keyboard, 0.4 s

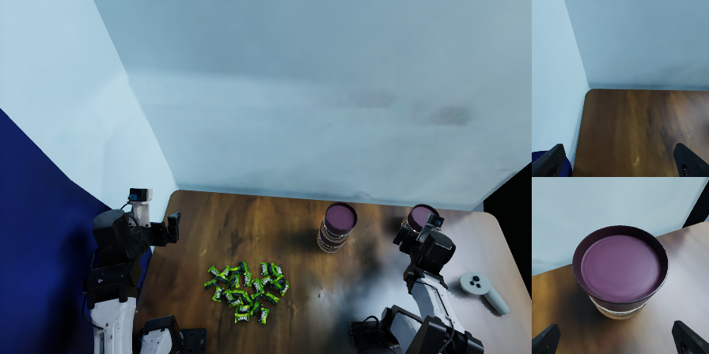R 495 868 379, 40 52 76, 89 -1 -46, 95. L -275 680 353, 12 52 85, 99 -5 -10, 93. Camera 959, 0 82 57, 100 0 0

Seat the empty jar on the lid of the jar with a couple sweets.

R> d1 L> a21 r11 w1 k1 q4 j1
